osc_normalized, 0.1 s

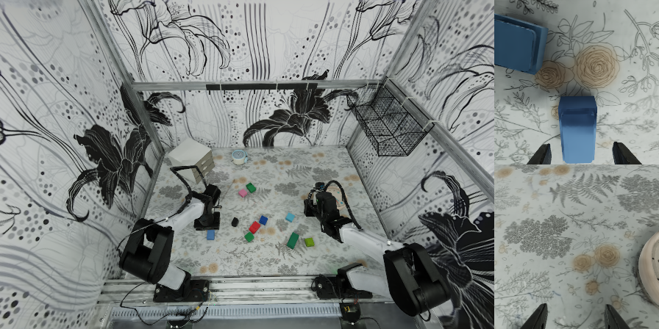R 325 -237 88, 77 5 -64, -1 -100 -9, 48. L 229 217 49, 1 -1 -100, 0 -100 1, 47. Camera -119 54 906, 64 0 -77, -2 -100 -1

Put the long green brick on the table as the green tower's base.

[-0.087, 0.059, 0.000, 0.031, 0.128, -0.063, -0.05, -0.003, 0.000, 0.004, 0.000, 0.000, 0.000, -0.03]
